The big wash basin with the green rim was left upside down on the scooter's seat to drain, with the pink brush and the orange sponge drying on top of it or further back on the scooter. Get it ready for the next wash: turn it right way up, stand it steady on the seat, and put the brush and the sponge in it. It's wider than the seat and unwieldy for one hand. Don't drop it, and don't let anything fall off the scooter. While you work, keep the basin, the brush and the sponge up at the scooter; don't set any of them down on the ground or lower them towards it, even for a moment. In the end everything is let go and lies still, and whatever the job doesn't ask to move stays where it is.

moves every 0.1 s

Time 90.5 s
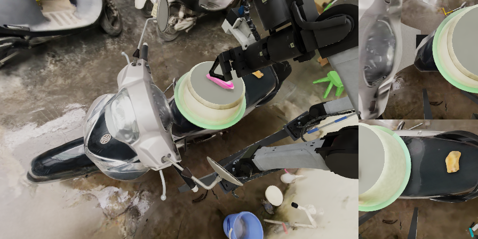C561 R671583406474588539586502551093 L553583335474589538585502552093

R500504508 L501503509500499498500
R499509516499502499500 L501505517499497496500
R498522537498503498500 L504513539498493492500
R499534555498505498500 L506518556498489490500
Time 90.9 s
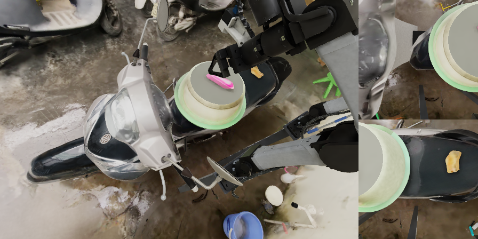C561 R670587411476590536586503550093 L554587343479591535585499553093

R502546566499507497500 L513524566498485490495
R504552568500507497500 L517528567498482490495
R507556564502507497500 L524531563499480492495
R509559562503507498500 L528533560499479494500
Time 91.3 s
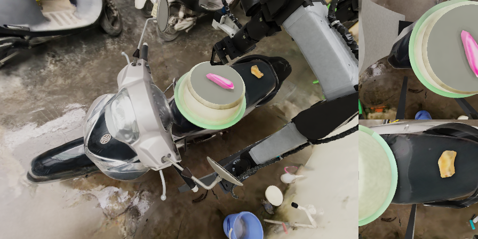C561 R672607429482593531590502544093 L563599364487596527579494561088

R512564555503507498500 L534537555499479496500
R513566551504507498500 L536539552500479497500
R515569543504507498500 L539542546500480499500
R517571538504507498500 L540546541500480499500
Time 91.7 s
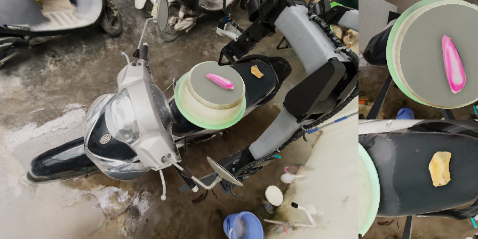C561 R676632441487595529593501538093 L577613380488597522570493571087

R518573532504507498500 L543552534499481500494
R519574528504507497500 L545556530498482501494
R518569521504506498495 L542553524499483502495
R517563518504506498495 L538549519500484502500
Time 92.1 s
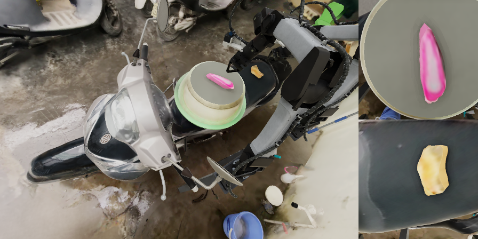C561 R682657444492596526595499532091 L594631389486598517561495579081

R513544515505505499500 L525536512501487502500
R509528514505504499500 L514525508501489503500
R505512512505502499500 L504513505500492503500
R503504510504502500500 L499508501500494503500
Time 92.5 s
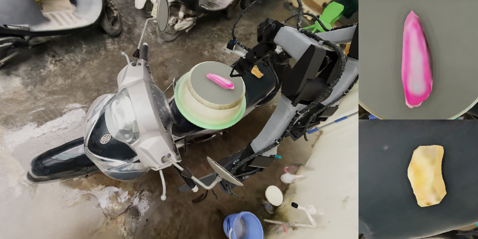C561 R684666447494596529595497530089 L601638392484597517555494583080

R503504506 L495505499499496502500
R503505502 L495504498499497502500
R503505500 L496504497498498502500
R502506500 L496504496497498502500
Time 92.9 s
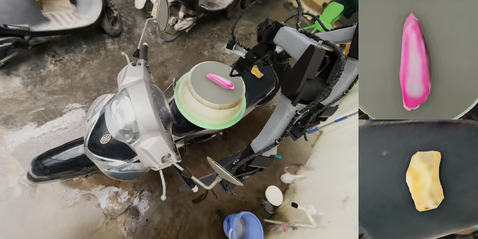C561 R685666448494595531595496530089 L600638393483597518553493584080

R502505499 L496504496497498502500
R501504499 L497504496497499502500
L499502497
hold
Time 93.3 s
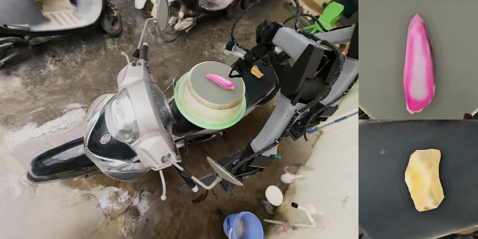C561 R685667448494595531596497529089 L599639392482597516552496585080

hold
hold
L500498502
L501498502
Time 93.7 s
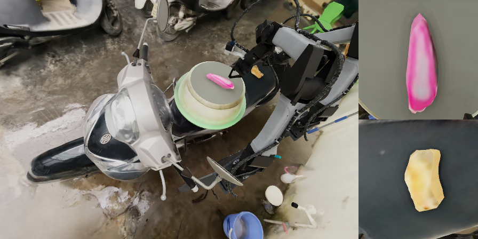C561 R685667448494595531596497528089 L599639392481597515552497585080

L500498502
hold
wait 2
R501508503 L500510502
R502516506500499500500 L499520503
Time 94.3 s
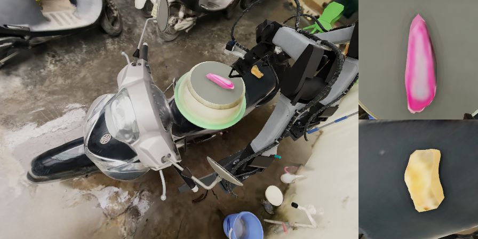C561 R685667448494595531596497528089 L599639392481597515552497585080

R503531512500498500500 L498540503
R504538518501496500500 L496558503
R503540524503495500500 L496561504
R501535530505495500500 L495554508
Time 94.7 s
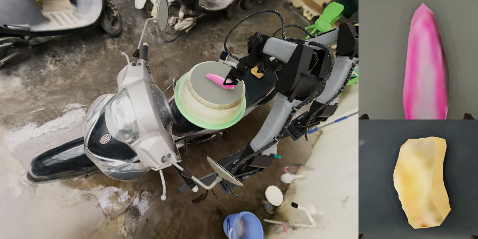C561 R688684449495597525596497529089 L599655392481597512552500585080

R498525531507495501500 L494539511504501499500
R496518530507495501500 L493530511504501499500
R496512525506496501500 L494522508503501499500
R495511522505497501500 L496518505
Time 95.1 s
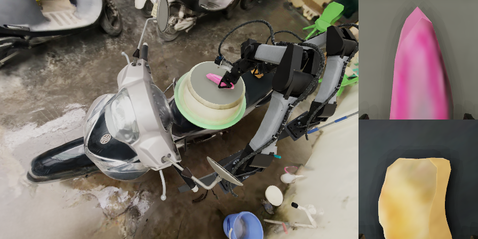C561 R688693454495596527595496530089 L597664395481597515551497586080

R495507518504497501500 L498513500
R495505515503497501500 L499510498
R496500512503497501500 L499508496
R496499510503497501500 L499508495
